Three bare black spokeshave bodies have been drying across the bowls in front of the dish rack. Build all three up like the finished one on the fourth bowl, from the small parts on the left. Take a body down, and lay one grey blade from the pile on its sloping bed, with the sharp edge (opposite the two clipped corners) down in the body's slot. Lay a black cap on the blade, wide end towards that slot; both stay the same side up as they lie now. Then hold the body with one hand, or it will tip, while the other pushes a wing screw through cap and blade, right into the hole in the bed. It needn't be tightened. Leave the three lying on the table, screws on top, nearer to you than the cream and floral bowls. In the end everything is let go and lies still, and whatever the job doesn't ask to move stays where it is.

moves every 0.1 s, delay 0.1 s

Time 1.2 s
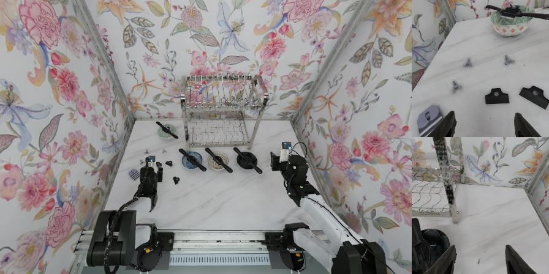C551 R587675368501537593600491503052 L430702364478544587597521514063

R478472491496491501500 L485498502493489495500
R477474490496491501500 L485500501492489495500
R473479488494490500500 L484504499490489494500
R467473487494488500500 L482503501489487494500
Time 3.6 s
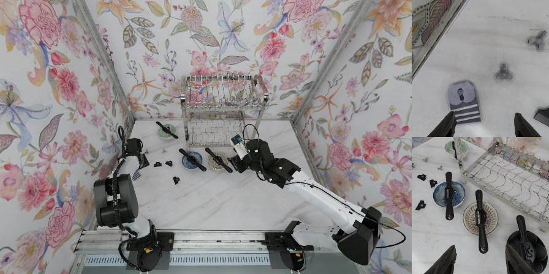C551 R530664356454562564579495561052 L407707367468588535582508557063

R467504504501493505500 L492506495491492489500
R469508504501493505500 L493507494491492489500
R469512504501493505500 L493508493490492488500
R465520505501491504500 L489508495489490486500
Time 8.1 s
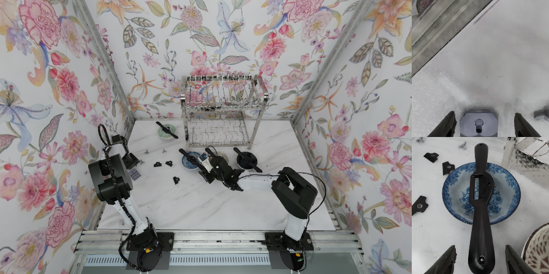C551 R497706362442562553568500574052 L396718367487599512565499576063

R498498503 L502509492
R499497503 L501506495
R499497503 L500502498
R499497503
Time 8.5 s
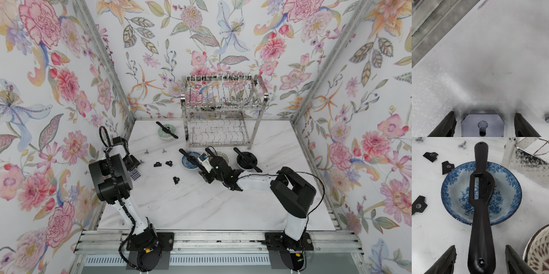C551 R496707362442562554568500574052 L396720365488599509565500576063

R499498502
R499498502
R499498502
R499497501
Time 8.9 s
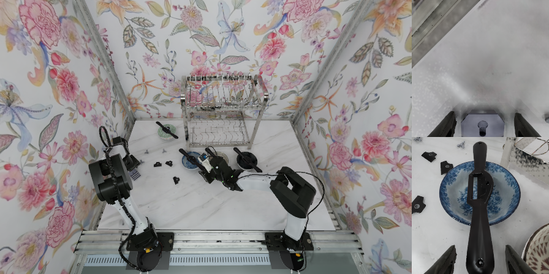C551 R497707362443562554568499573052 L396720365488599509565500576063

R499497501
R499497501
R499497501
R499497501
R499497501
R498497501
R499498501
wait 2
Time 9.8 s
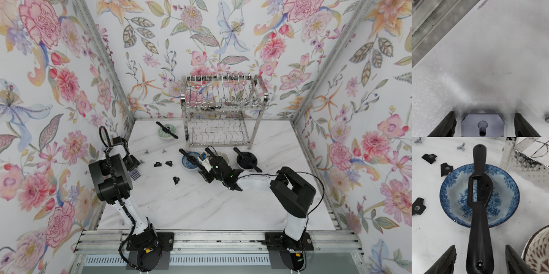C551 R496706363443561555568499573052 L396720365488599509565500576063

hold
R500500500500500500460 L499500500500500500468
R500500500500500500460 L499500500500500500468
R500500500500500500479 L499500499500500500483
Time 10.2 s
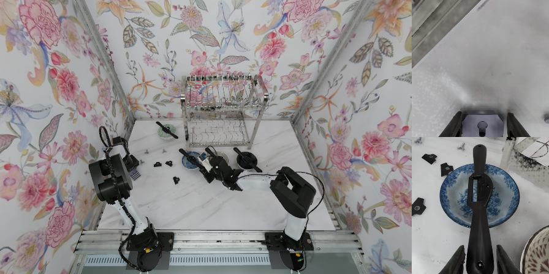C551 R496706363443561555568499573029 L396720365488599510564500576045

R500500500500500500488 L500500499500500500489
R500500500500500500488 L500500499500500500489
R500500500500500500488 L500500499500500500489
R500491500 L499493501502500501490
R500483500 L498485503504500502490
R500469499 L498479503504500502490
R501456499 L499472503504500502490
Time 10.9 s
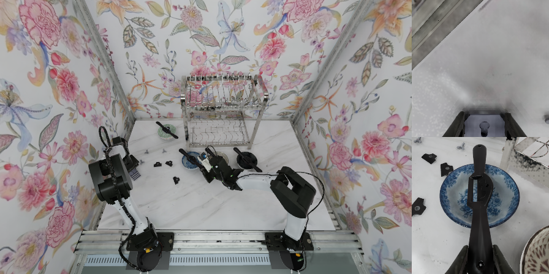C551 R496706363443562554568499573025 L396720365488599510564500577043

R502445493501497501490 L504466503504502503490
R502436490502494503490 L508460505505503503490
R502434486503492503490 L511457509506504504490
R501450487502493503490 L509463510506503503490
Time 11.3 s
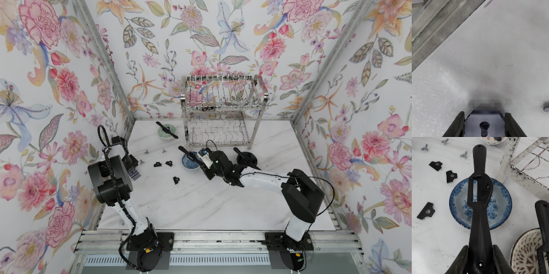C551 R497694361443563553567498574025 L397717363488599509564501576043

R505457482501491502490 L521465510507506504490
R509461475500490501490 L531467509508508505490
R513457470500488501490 L541465508509511506490
R509458476501490503490 L533472506508509504490
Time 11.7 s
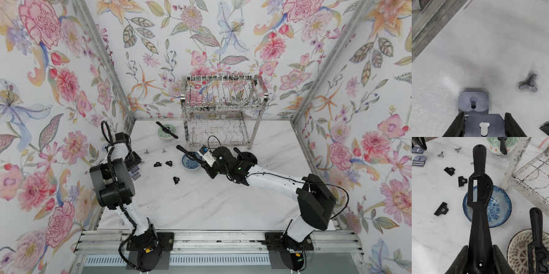C551 R498685357440563548561498579025 L403710365486598514569500572043

R513475476501489504490 L531475505509508504490
R517494475501488503490 L533478504509509504490
R524510470500486502490 L540477502510511505490
R520509477500489502490 L533477506510510504490
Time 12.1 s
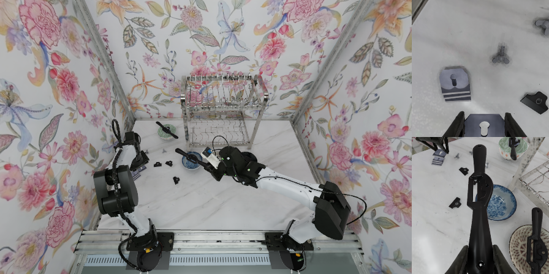C551 R503680349435563542553498585025 L414706365484597519576500564043

R514510485502489504490 L531477506512510504490
R510512489503487506490 L532479505512510504490
R513522488503486507490 L538480503513512505490
R510514491503488506490 L533479506512510504490
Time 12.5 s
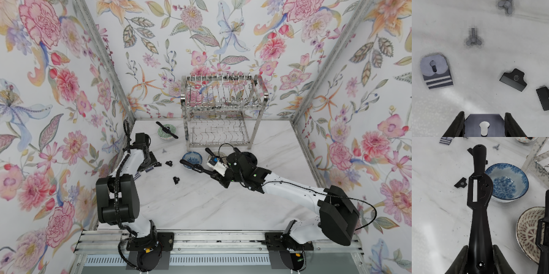C551 R510690344433566534545499589025 L425704364484595527584499555043

R506512492504487508490 L531479506513509503490
R502511494505486509490 L531480505514510503490
R505522494504485508490 L536481502514512503490
R504520494503487506490 L531481504513510502490
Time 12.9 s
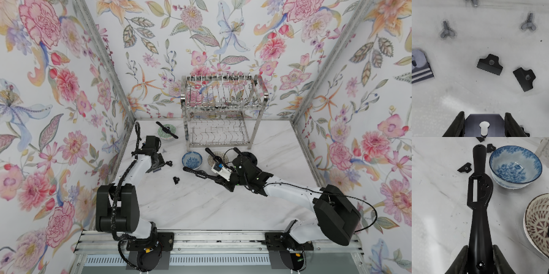C551 R514698342429565528536500593025 L436702363485592535590498544043

R503524493502487506490 L532480505514510501490
R503524493503487507490 L535481503515511501490
R504527494502487507490 L539482500515512501490
R504526494502489506490 L544481500516514500490
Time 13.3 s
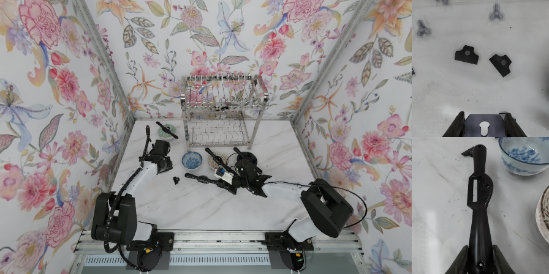C551 R517709342427565521528500596025 L446700361488589543595497532043

R501519494502490506490 L544481501517513500490
R499513494503491506490 L543482501517513499490
R498509495502492506490 L544482499517513498490
R498508495501494506490 L544482499518513497490
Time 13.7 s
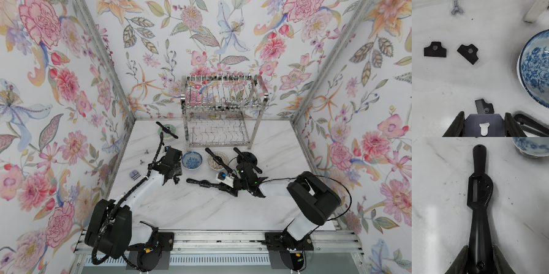C551 R519718342426564518522499598025 L460700357495585553599496515043

R499508494500495505490 L545482498518513496490
R500507492499496504490 L546483497518512495490
R502505491498497503490 L547484496518512495490
R503504490497498502490 L548484495518511494490
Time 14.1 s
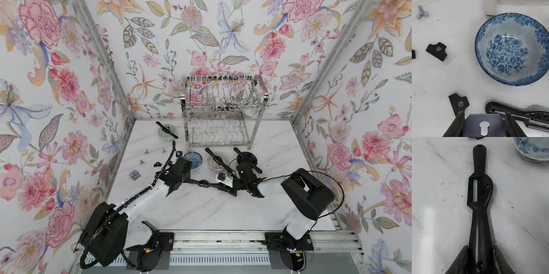C551 R518719343423561518520496598025 L473701353504579561600496499043

R504504490496498501490 L535483500515508494490
R504505490496498501490 L534484500514507492490
R503505490496498501490 L537486498514507492490
R503504490496498501490 L545491492514509492490
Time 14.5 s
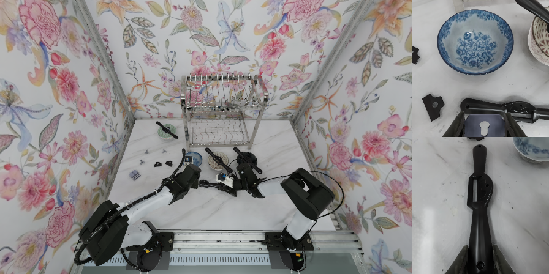C551 R518719343422561518519496598025 L483702349512574566599495487043

R503504492496498500490 L537490495512507493490
R503504493497499500490 L531494498511505493490
R502504495 L527496500511504492490
R502504496 L527498499510504492490
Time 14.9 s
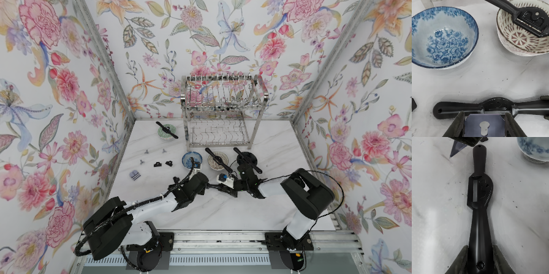C551 R518719341421559516518498598025 L493704345520569569597494478043

R502504497 L525496499509504493490
R502504498498500498514 L521493505508502492490
R502504498 L516493507508501492490
R502504498 L513496507507501493490
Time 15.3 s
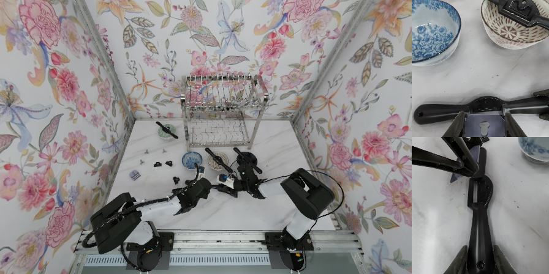C551 R518719341421559515517498598032 L497709343524567571596494474043

R502504499499501498490 L511496506506502494490
R502504499499501498490 L512494507506502494490
R502503500499501498494 L512493507506501494490
R502503502 L512494506505502495490
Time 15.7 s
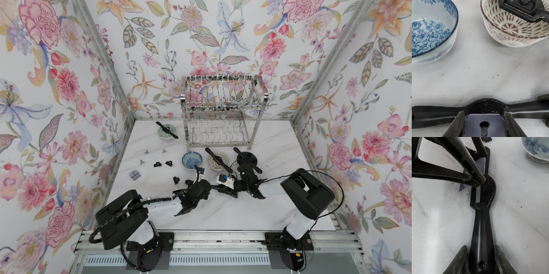C551 R518719340420559513516500599028 L498712344524566571596492474043

R502503502 L511495506505502495490
R502503502500501498471 L510492506505502495490
R502503502500501498471 L510490505505502495490
R502503502500502498475 L510488504505502496490
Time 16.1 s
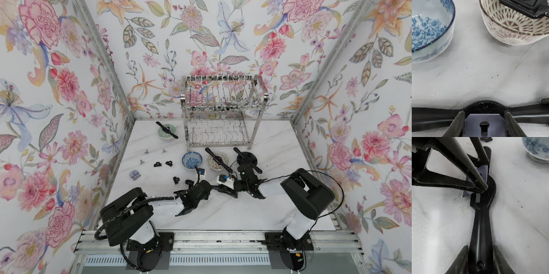C551 R518719340420559513516500599025 L498714344525565572596492474043

R502503502500502498475 L509488504504502496490
R502503502500502498475 L508489504504502496490
R502503502 L508489504504502497490
R502503502 L508490503504502497490
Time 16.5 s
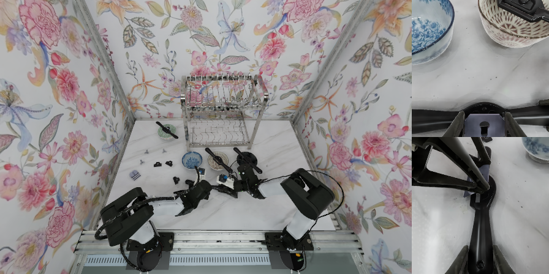C551 R518719340420559513516500599025 L499713345526564573596491474043

R502503502 L506492502503502498490
R503503502 L504494501
R503503502 L502496501
R502503502 L502497500
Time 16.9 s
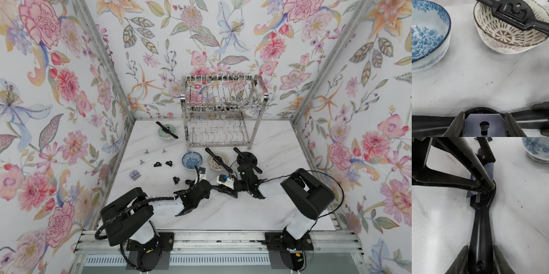C551 R518719340420559513516500599025 L500711346528561574596490472043

R502503502 L501498500
R502503502 L501498500
R503502502 L500498500
R502503502 L501498500
R502503502
R502502502
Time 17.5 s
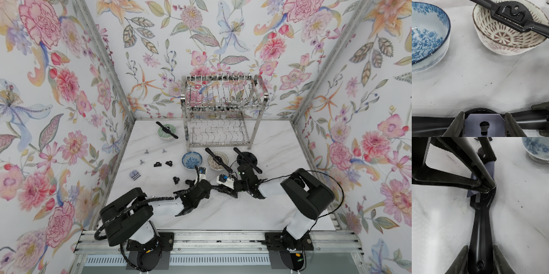C551 R518719340420559513516500599025 L500711346528561574595490472043

R503503502
R503502502
R501502501500501499490 L505502505500503496490
R500501500500500500490 L510503510500505494490
L510504509500505494490
L506509505500504497490
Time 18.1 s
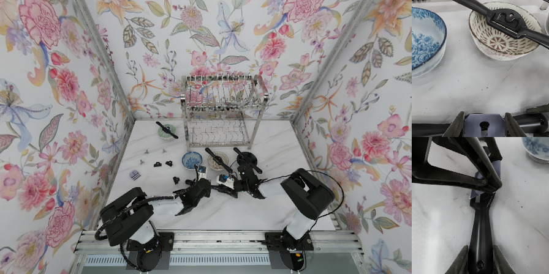C551 R518719340420559513516500599025 L502710347532559574594486470043

L504510501500503499490
L501512500
L499515500
L497515500
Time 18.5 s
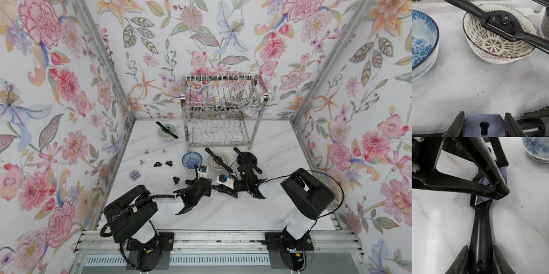C551 R518719340420559513516500599025 L503711348535557574593484468043

L496515501
L494512501
L493511501
L492509501
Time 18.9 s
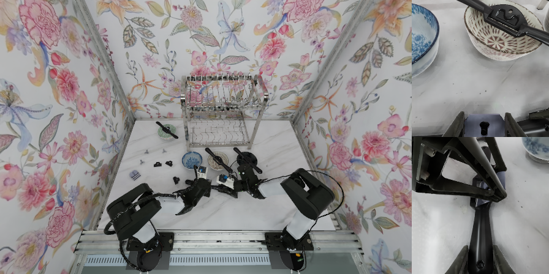C551 R518719340420559513516500599025 L503713348535558574593484467043

L492509501
L492508501
L493507500
L495506499
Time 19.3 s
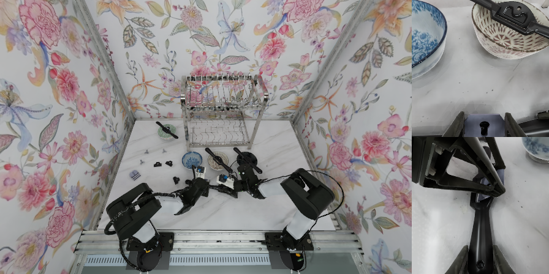C551 R518719340420559513516500599025 L500714349535558574593485468043

L497504499
L497504500
L498504500
L497503500
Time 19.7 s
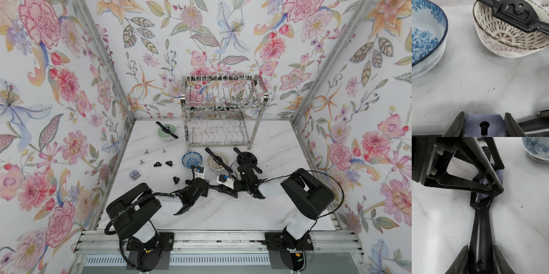C551 R518719340420559513516500599025 L500714349535558573593485467043

L497504500
L497504500
L498503500
L498504500
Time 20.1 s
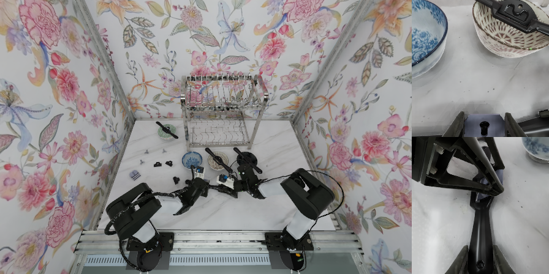C551 R518719340420559513516500599025 L500714349536558573593484467043

L498503500
L498503500
L498503500
L498503500
L498503500
L498503500
L498503500
L498503500
L498503499
L498502499
L498502499
L498502499
L498502499
L498502499
L498502499
L498502499
L498502499
L498502499
L499501500499500500514
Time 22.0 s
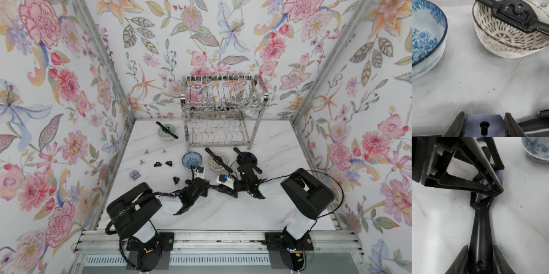C551 R518719340420559513517500599025 L500715349536558573593484466043

L500501500500500500510
L501500500500500500506
L506495501502501497500
L507487500502501497500
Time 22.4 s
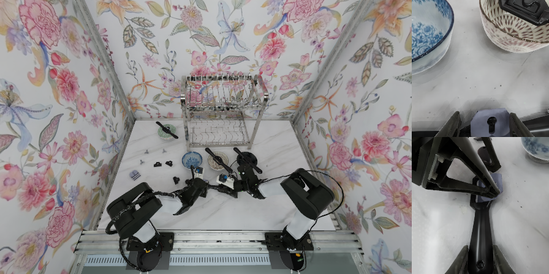C551 R518719340420559513517500599025 L498716349534560573594486468052

L507481499502501497500
L503471494499505498500
L501462490498509499500
L496463492495515500508
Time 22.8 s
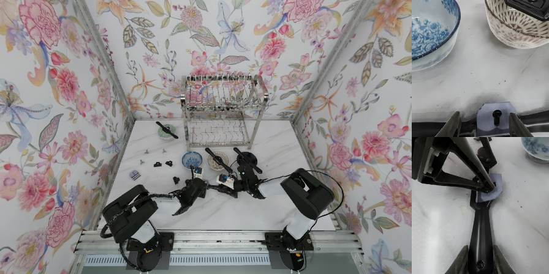C551 R518719340420559513517500599025 L495715347531563571594488469052

L492471497492520502508
L489485499488524505505
L491492497487528506500
L496492496488531506500
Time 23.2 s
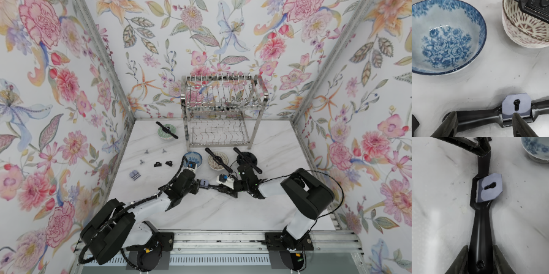C551 R518719340420559513517500599025 L486710348531572562593491463059

L498489497490533505500
L499489499491533505500
L498492499491533505500
L496493499492532506500
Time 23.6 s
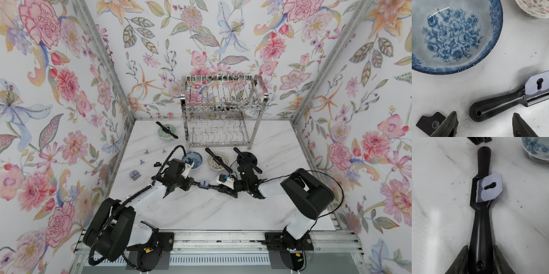C551 R518719340420559513517500599025 L478711349533584544584494446059

L495492500492531506500
L493492501494530507500
L490492503494530507500
L489493502495527506500
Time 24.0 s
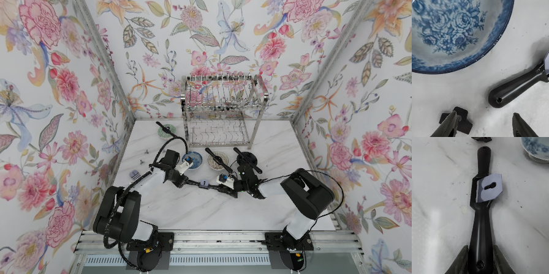C551 R518719340420559513517500599025 L469713350529593523568497427059

L491493503496524505500
L495493503498521503500
L498492504500517501500
L499493506501513500500
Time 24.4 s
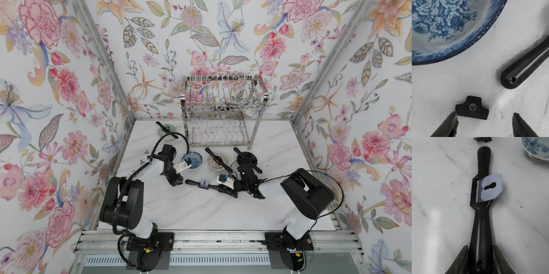C551 R518719340420559513517500599025 L464714350525596512556496417059

L500493507502510500500
L501493509503509500500
L501493510503508499500
L501493511503507499500
